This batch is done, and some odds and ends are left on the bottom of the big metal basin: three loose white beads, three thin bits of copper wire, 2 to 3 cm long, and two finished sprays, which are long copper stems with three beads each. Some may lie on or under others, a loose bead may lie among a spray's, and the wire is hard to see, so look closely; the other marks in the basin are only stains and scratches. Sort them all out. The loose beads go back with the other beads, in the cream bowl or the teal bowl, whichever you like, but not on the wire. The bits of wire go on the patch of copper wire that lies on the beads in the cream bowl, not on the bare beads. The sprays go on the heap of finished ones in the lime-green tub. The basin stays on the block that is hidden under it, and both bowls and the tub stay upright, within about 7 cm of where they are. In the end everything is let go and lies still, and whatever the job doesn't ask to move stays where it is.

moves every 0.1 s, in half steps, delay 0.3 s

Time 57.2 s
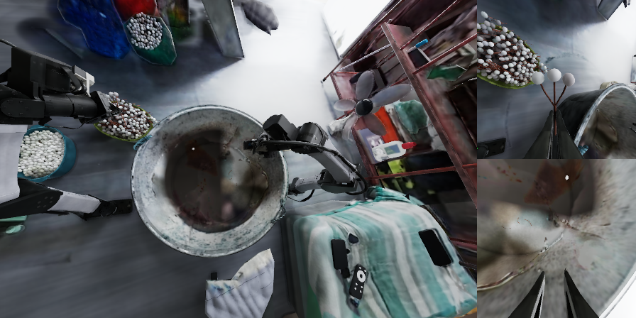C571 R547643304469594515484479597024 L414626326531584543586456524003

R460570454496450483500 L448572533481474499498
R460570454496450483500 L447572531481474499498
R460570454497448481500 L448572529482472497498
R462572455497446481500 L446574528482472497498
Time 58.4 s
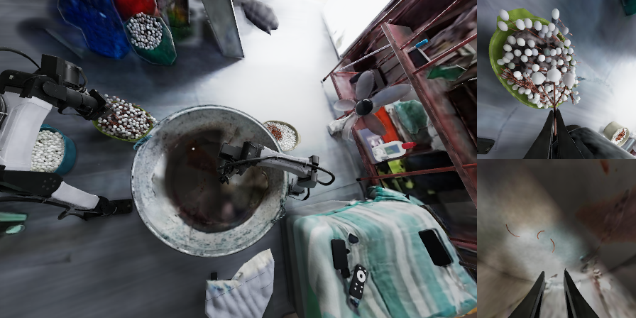C571 R527678290495600500424496565024 L389655341516594531566466567003

R501538481496486494500 L483544500492492499498
R503522482495488496500 L486542497494494500498
R502510484494490498500 L489538496494494500498
R501506486496492499500 L490538494494496500498
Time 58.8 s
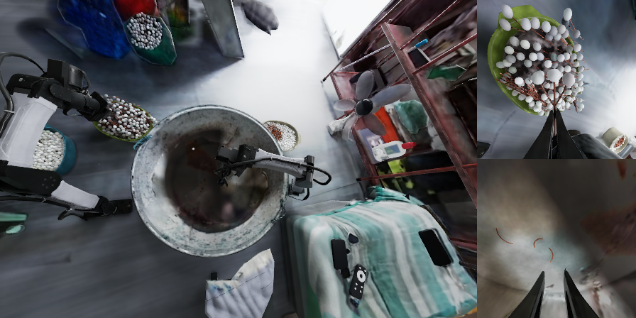C571 R526683289496600500420497560024 L386661342515594530563467570003

R501506486496492499500 L489534496496496499498
R501506486496494499500 L490530494
R501506487496494499500 L490528492
R501504492 L492526493
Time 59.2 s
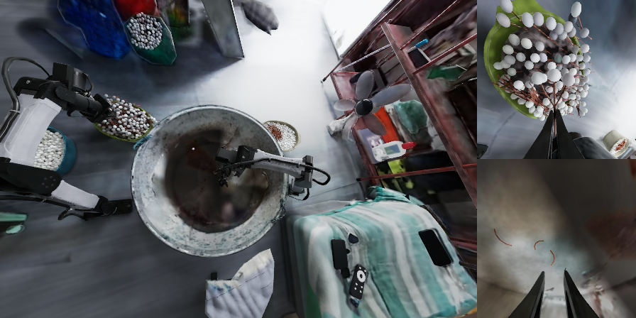C571 R526685289496600499419497559024 L386664343515595529562468572003

R500504494 L492522493
R501502498 L493516491498496499520
L494510493498496499520
L494508493498496499513
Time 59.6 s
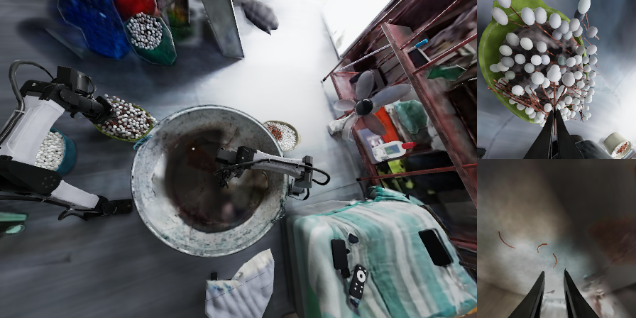C571 R526685287497600498418499557024 L385668343515595528562469572003

L494506493
L494506493
L494506493
L495502496
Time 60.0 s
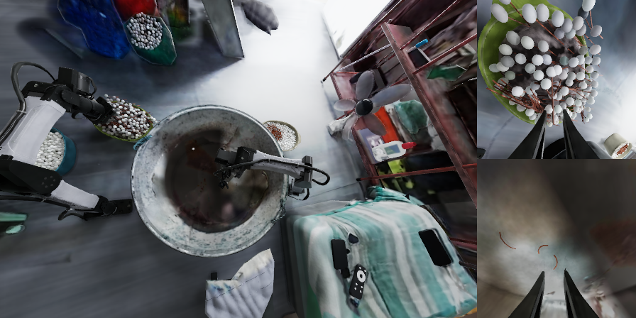C571 R526685287497600498417499556024 L385669342515595528561469573022

L499496497
L500494500
L500492500
L500494500
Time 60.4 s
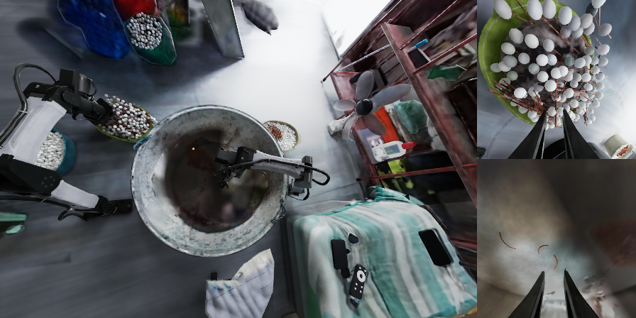C571 R526685287497600498417499556024 L384670342515595526560470574022

L500494500
L500494500
hold
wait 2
R500510500
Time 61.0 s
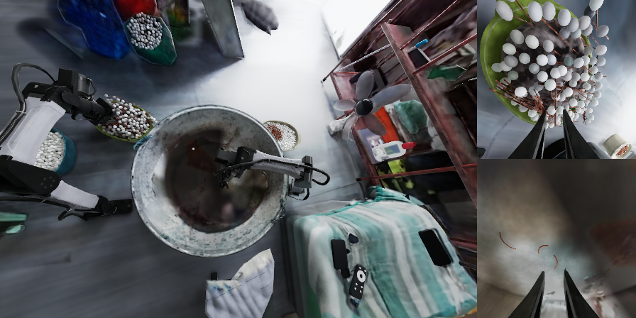C571 R526685287497600498417499556024 L384670342515595527560470574022

R500522500
R501528498
R503526499
R503522499
R503522499
R503520499
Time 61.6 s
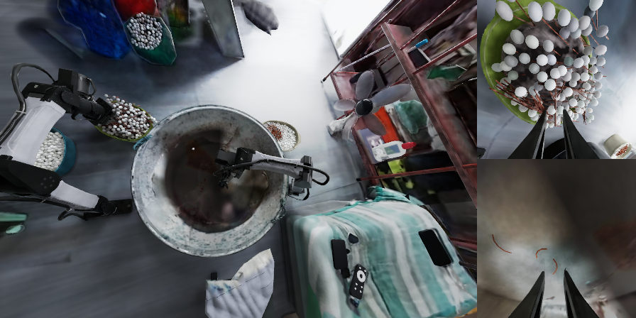C571 R526688287497600498417499556024 L384670342515595527560470574022

R501516498
R500510500500502500495
R500510500500502500495
R500510500500502500495
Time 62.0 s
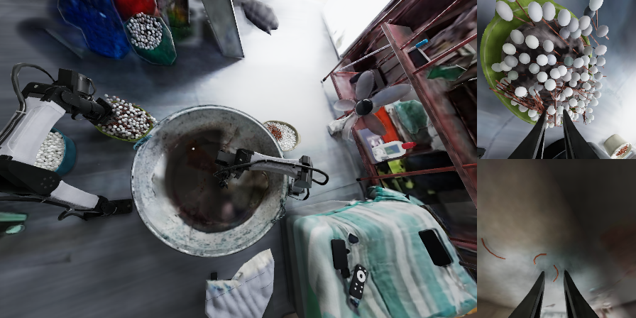C571 R526691287497600498417499556024 L384670342515595527560470574022

R502510501500502500495
R502510501500502500495
R503510499501502498495
R502510501501502498495
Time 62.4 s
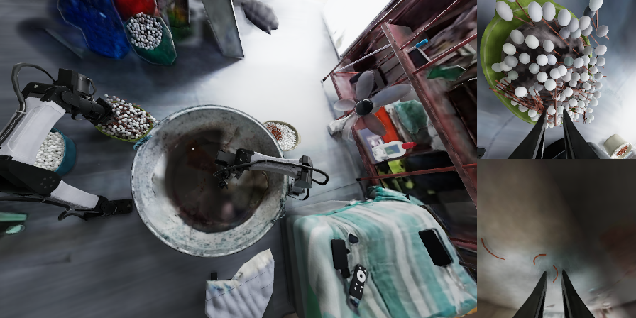C571 R526691287497600497417499556017 L384670342515595527560470574022

R502508501501502498495
R504510500501502498495
R504508500499502497495
R507508498499502497495
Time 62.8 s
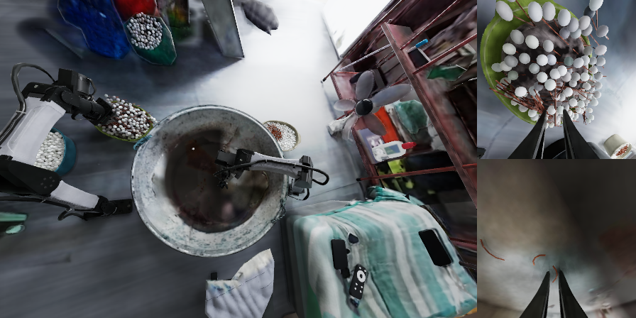C571 R525691287496600498417498556009 L384670342515595527560470574022

R505508498499502497495
R507508498499502497495
R507496498500502496509
R507482498
R504462500
R497444501
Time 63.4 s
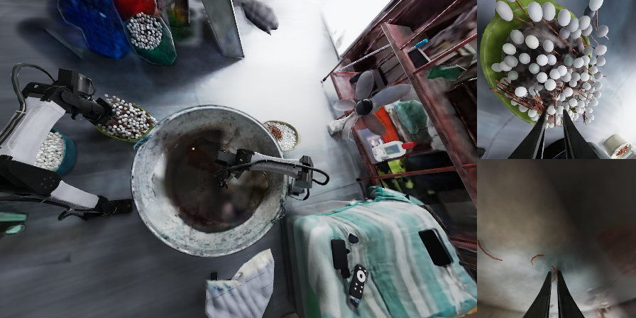C571 R525691287495600498417497556006 L384670342515595527560470574022

R483420504502500507500
R481408503503500510500
R481430503503500510500
R484458502501500509500
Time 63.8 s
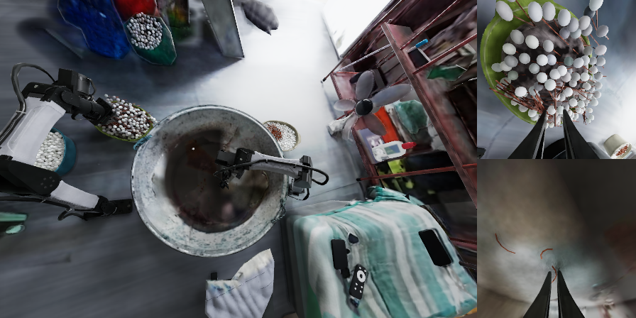C571 R528688286500600497418502557007 L384670342515595527560470574022

R490478503
R493482502
R493480502
R493478502
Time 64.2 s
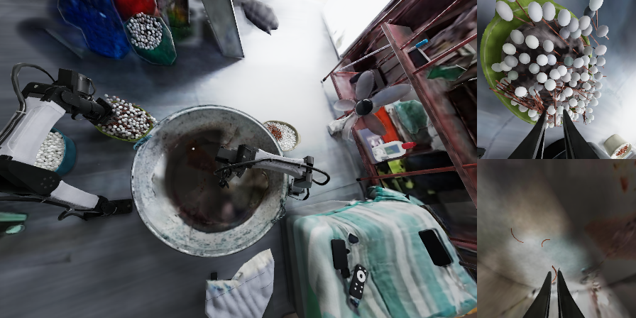C571 R526680287498600497418500557007 L384670342515595527560470574022

R493482502
R496488500
R498492499
R500494500
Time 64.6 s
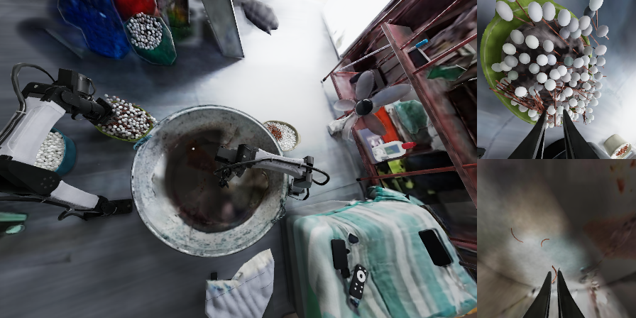C571 R526679287497600497418499557007 L384670342515595527560470574022

R500494500
hold
hold
hold
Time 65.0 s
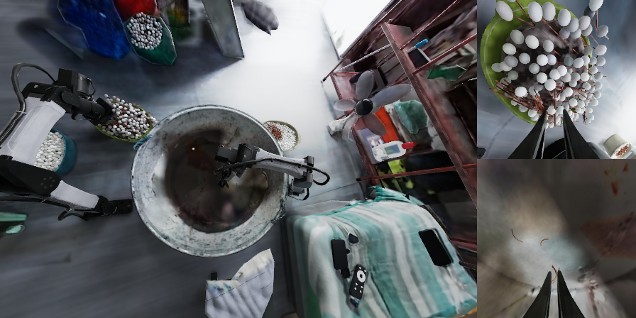C571 R525678287497600497418499557007 L384670342515595527560470574022

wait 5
R501474503501502503500 L500478500
R504450506502504505500 L500456500
R514424519507512516500 L514432503505512504500
R528408528508520523500 L525426503508522507500
R545402537511526528500 L536444501508534512500
R554410543511532528500 L543466500507540516500
R554440537509528521500 L542486497502538516500
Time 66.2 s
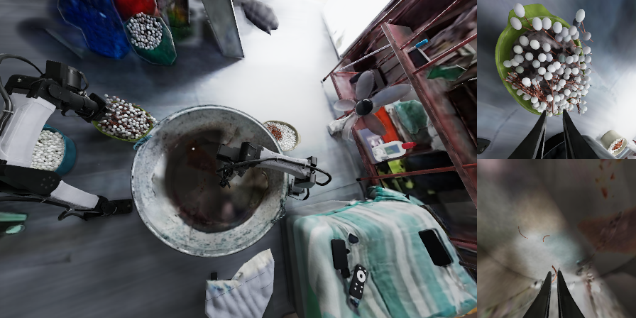C571 R526671287493600498418496558007 L384659341515595529561468573022

R548456541509530516500 L538488496504538517500
R551462544507532514500 L538488496506540517500
R547464544508532512500 L537490493504538517500
R545454548507532514500 L538486491506538517500
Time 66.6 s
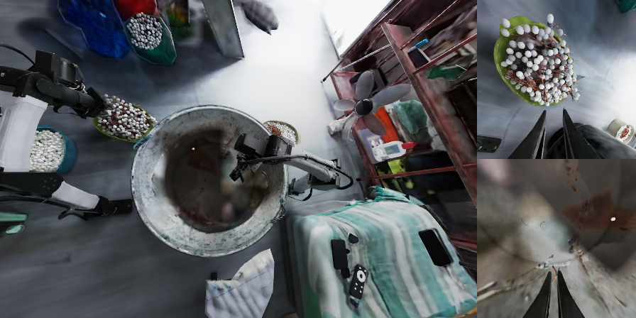C571 R534655292477597504429480567007 L390650340515593532573467560022

R544452552508532512500 L538482491509536516500
R546448557508534512500 L539480489509538516500
R533460541507526509500 L527484491507528514500
R533452541508526512500 L527478491509528514500
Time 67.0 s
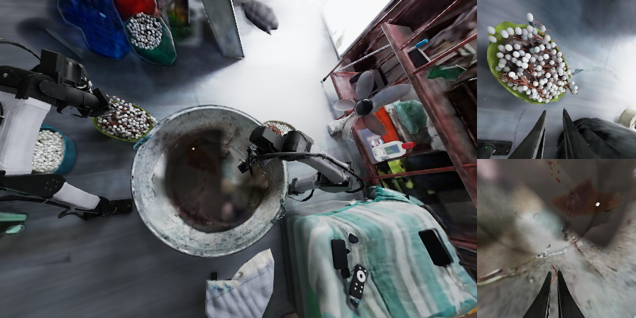C571 R541647298469595510441472576007 L396647339515593533584470546022

R539446543507528514500 L530474488509530514500
R545436554509532516500 L538468485512536513500
R534450539507524514500 L528476489511528511500
R537450536507524514500 L529476486510530513500
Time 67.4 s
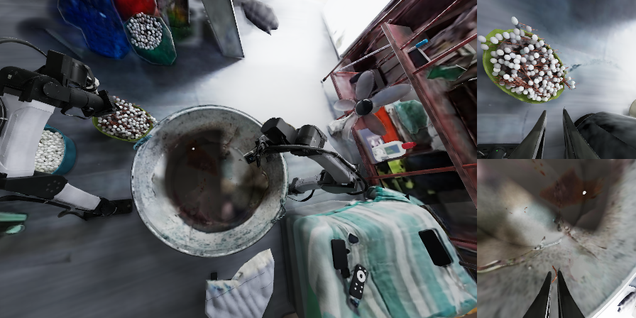C571 R547641304466593516453468582007 L400645338515593534591474533022

R542452540507526516500 L534468485512532513500
R545450544507528516500 L539466483514534514500
R551448544508528518500 L545462483516540515500
R555450545506530517500 L549460479519546518500
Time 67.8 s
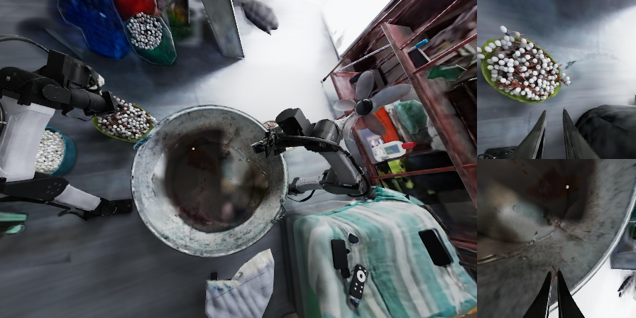C571 R552632310461589524466462586007 L405641337516592536595476519022

R559462551505532515500 L556454477521550519500
R560470554504532512500 L557454475522552520500
R560490554499534508500 L556454477522552520500
R560500556496534505500 L555456476524552520500
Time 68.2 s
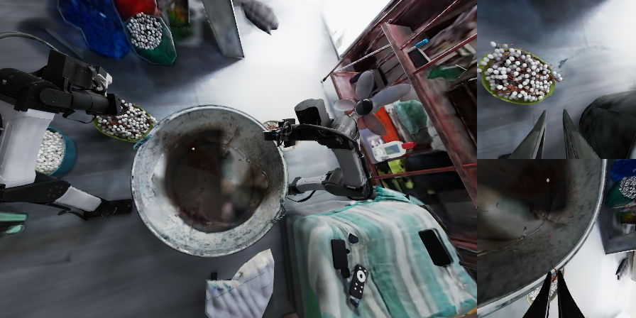C571 R561625318458584534483456588007 L412635334518590540598481499022

R558518555491532501500 L555458476524552520500
R554534554488530497500 L555462475523550522500
R547554549481528493500 L555462475524550520500
R542576547474528490500 L557468475523550522500
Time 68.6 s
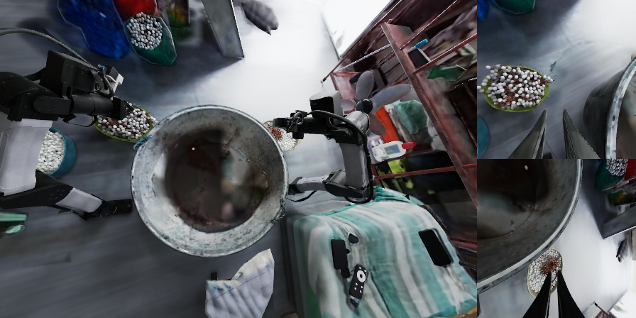C571 R572623327462583541500456590007 L422628331522587545596490472022

R536590544470526488500 L557476475523550524500
R534598539467526487500 L559480476523550524500
R531598536468526487500 L559490476521550528500
R532598534468526487500 L560496479521550528500
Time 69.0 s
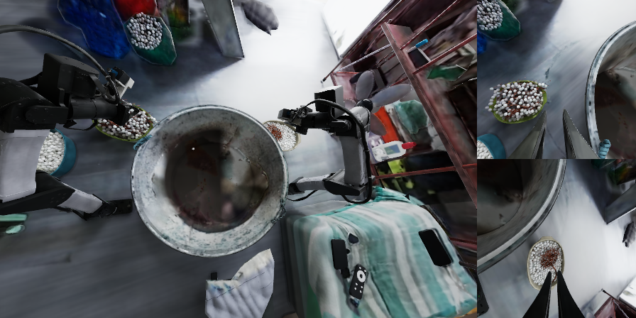C571 R580628334470586541513461591007 L430620326528582550586501449022

R532600534469526486500 L563506482519550529500
R532600538471526486500 L565514483518550531500
R532600538474526485500 L568522486517550533500
R535600537474526483500 L568528486516550534500
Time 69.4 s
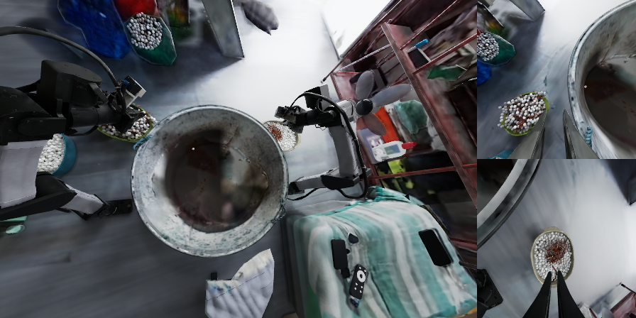C571 R585640338480593530522475594007 L438615321533579552571516431022

R535600536474526483500 L566536485516550534500
R538600534474528483500 L564544485514548536500
R539602533472528483500 L563552486512548539500
R538602530472530483500 L565566489511546543500
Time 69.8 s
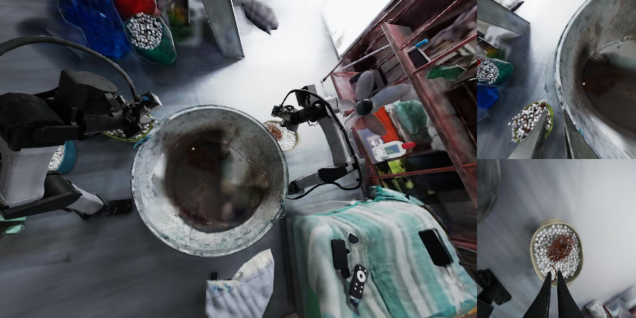C571 R589653343488597519531486594007 L447615318535579551549531418022

R537604525474528483500 L564574491510546545500
R536606523479526483500 L558570489511546543500
R533600515482522484500 L552572488511544543500
R529594507484518487500 L550578488511544543500
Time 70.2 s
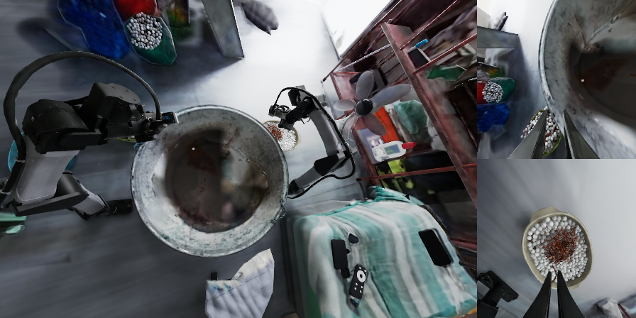C571 R593665348495600507542495591007 L456620315534581548524542412022

R525584501487514489500 L547584489510546545500
R522576498489510489500 L547592491510546545500
R519564495490508492500 L544596492508546546500
R518556492490506492500 L539598488508548546500
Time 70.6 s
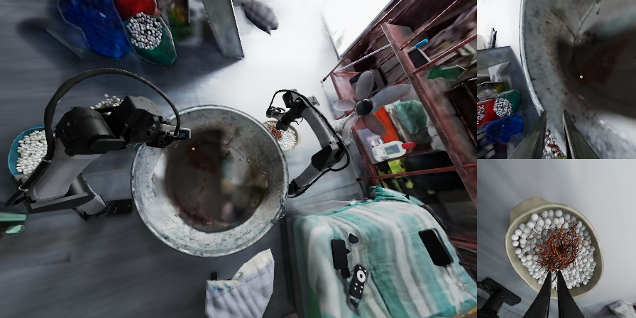C571 R595677351500600501550499587007 L463627312530583547498549413022

R517544494492506493500 L534596490508548544500
R516538493492504493500 L530596490508550544500
R517534496492504493500 L523594490508550544500
R517532496492504493500 L523594492508550544500
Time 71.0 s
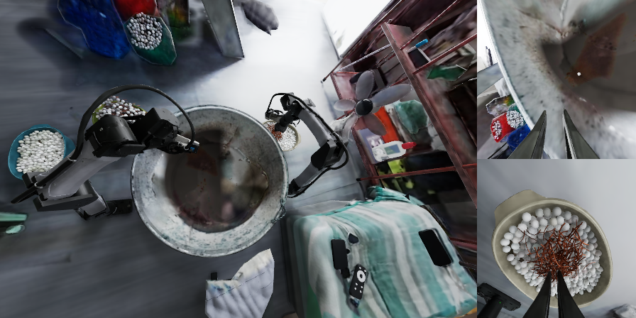C571 R596683351500600500552500586007 L468637311524586545470551419022

R515532495492504493500 L517596494508548546500
R515530495494504493500 L516598498505548547500
R512526496494504493500 L513600501504546549500
R510514497498502495500 L514600503504546549500
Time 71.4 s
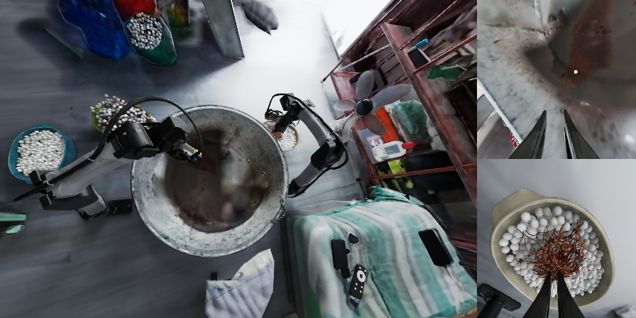C571 R596684351501600499552500586007 L471646311519587545445548431022

R504506500 L511600504504546551500
L511598504504546551500
L509598506503546553500
L507596505504546551500
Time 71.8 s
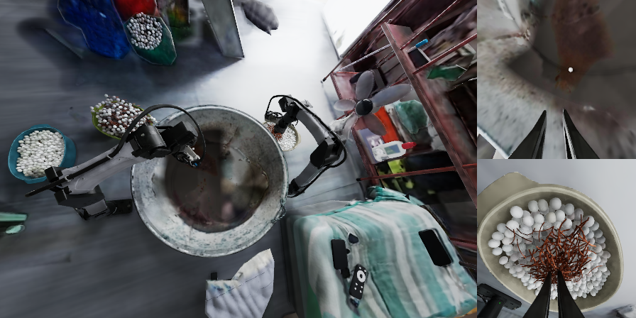C571 R598687350504600496553501585007 L472656312511589545425537446022

L505590504502542548500
L503584503501538541500
L504580501501532537500
L503568497499524530500
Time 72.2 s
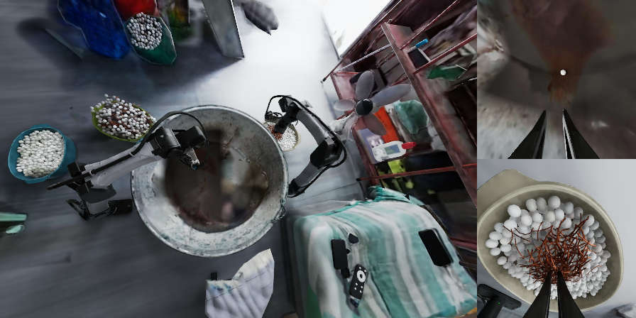C571 R598687350504600497553501585007 L473667314500589546409519463022

L502568494496518526500
L502566490496514522500
L502564490497512518500
L502560490498512516500
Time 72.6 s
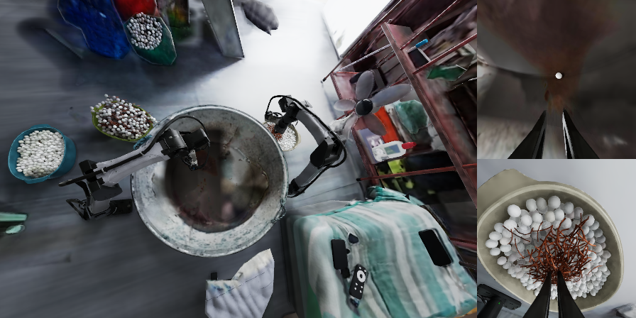C571 R598687350504600497553501585007 L473673316495588547404508474022

L501560487495512517500
L499558487495510517500
L501560487495510517500
L501558487496508516500
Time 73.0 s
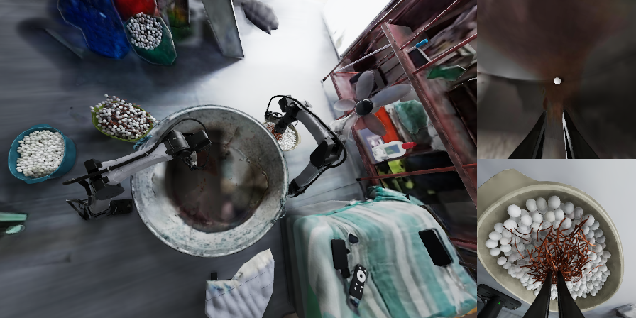C571 R598687350504600497553501585007 L473677316493588548403505478022

L501554486494508515500
L500550485495508513500
L500548485495506513500
L500546485495506513500
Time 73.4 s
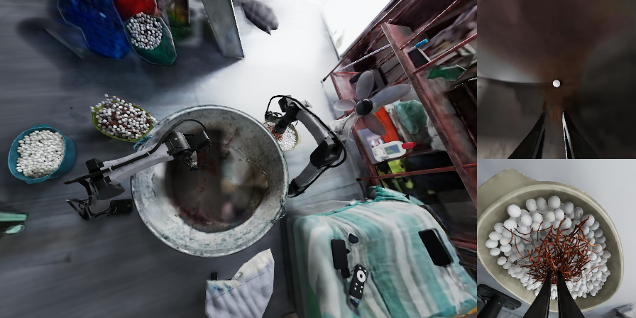C571 R598687350504600497553501585007 L473678317493587548402503479022

L500542485495506513500
L499538487496506511500
L498526493497504507500
L501510498
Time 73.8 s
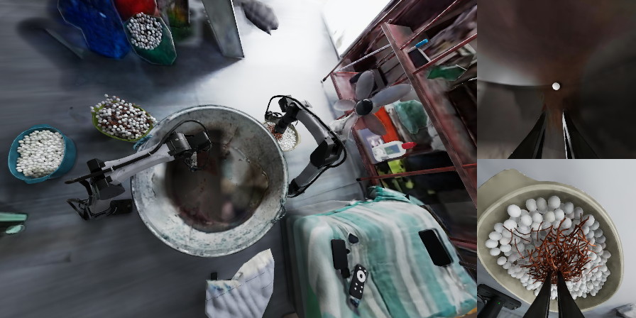C571 R598687350504600497553501585007 L473680316492588548402501480022

hold
hold
hold
R500500500499500502518 L503500497498488493500
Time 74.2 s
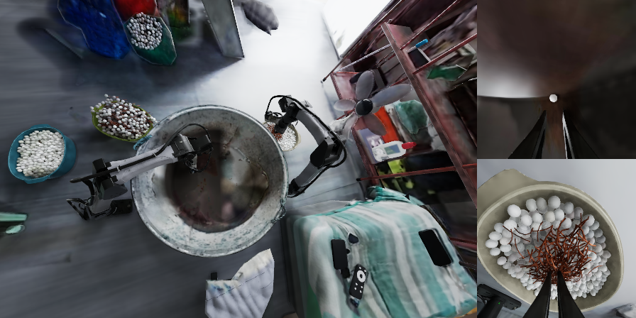C571 R598687350504600497553501585007 L473684315489588546402497482022

R500498500499500502518 L504498495496478488500
R500498500499500502509 L505500493494466483500
L507498492494458478500
L510494496493454474500
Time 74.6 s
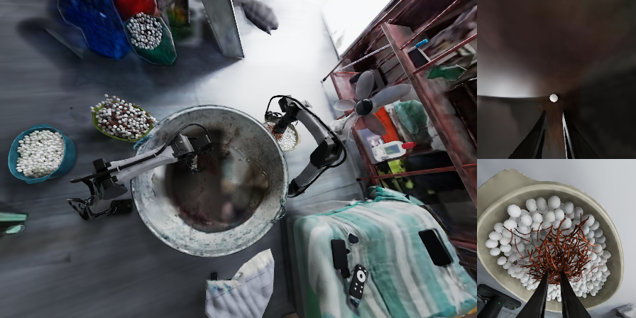C571 R598687350504600497553501585019 L473685315489588546402497481022

L512492496493450469500
L512494498491450468500
L509498499490450470500
L507504503492464476500
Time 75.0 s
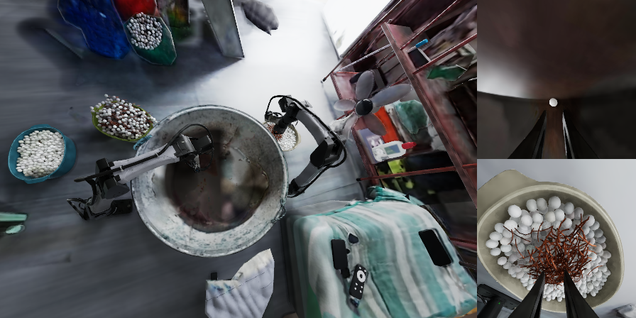C571 R598687350504600497553501585024 L473686314487589543407503464022

L505508509494476483500
L498512510494484489500
L494518510494490493500
L492520510493492495500
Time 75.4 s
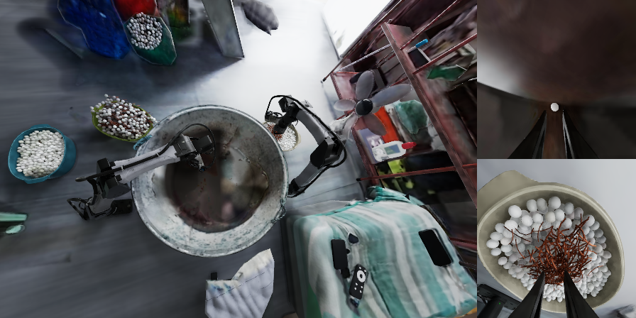C571 R598687350503600496553501585024 L475687314489591539415512448022

L493518508493492495500
L493512506493494495500
L494510504495494496500
L494508504495494496495
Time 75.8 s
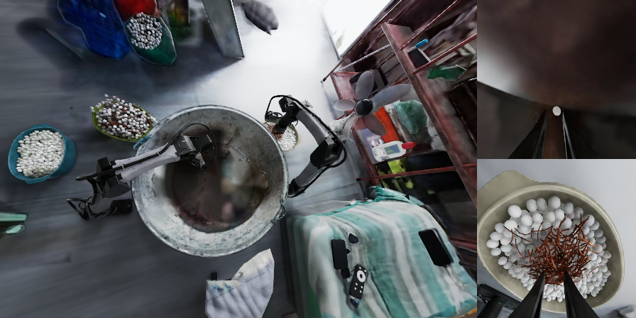C571 R598687350503600496553501584024 L475689315490591539417514446022

L495506502494494498495
L495504502494494498495
L495502502495494496495
L495502502495494496495
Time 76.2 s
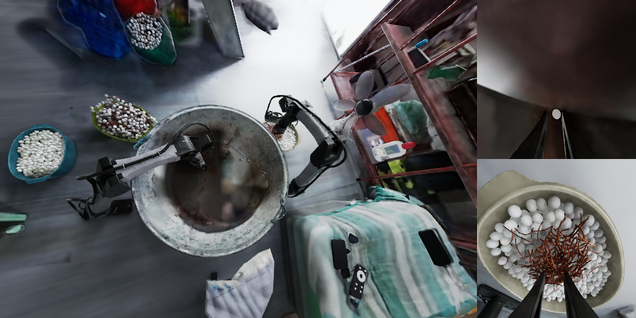C571 R598687350503600496553501584024 L475690315490592539417514445019

L495502502496496499495
L497502501496498499495
L497502501498498499495
L499500502498498499495
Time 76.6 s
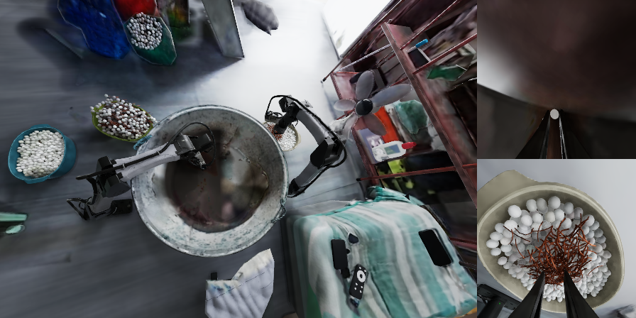C571 R598687350503600496553501584024 L475690315490592538418514444012

L497500501498500499508
L500492500
L501484496
L506472491
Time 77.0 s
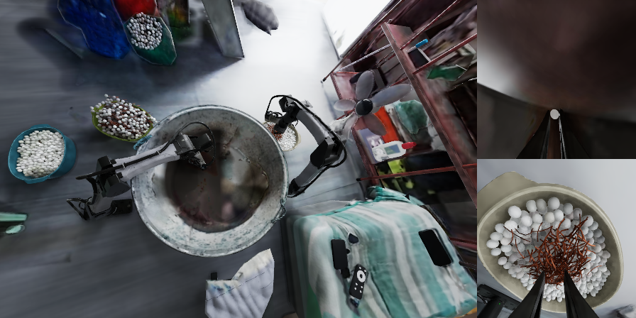C571 R598687350503600497553501584024 L475690315491592537419515443012

L511462489
L520458493506500496500
L525458491507502494500
L526464489506502496500
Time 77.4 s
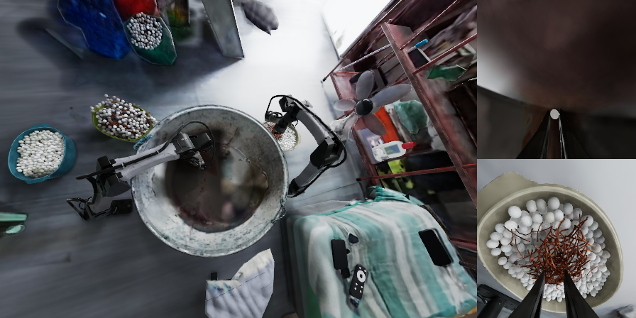C571 R598687350503600497553501585024 L473689314489593534419511442012

L522468487506504496500
L525472486506504496500
L524476484505504498500
L526472482507506498500
